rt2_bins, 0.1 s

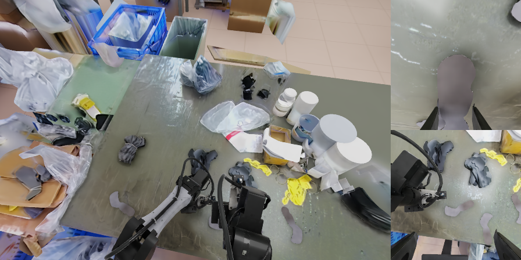R 278 -204 310, 49 0 -87, 2 -100 1, 92. L 330 -51 37, -4 3 -100, -99 -11 4, 37. Camera 144 -96 963, 54 4 -84, 7 -100 0

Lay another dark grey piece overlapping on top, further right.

0 128 128 128 128 128 128 0 127 126 119 129 130 126 184
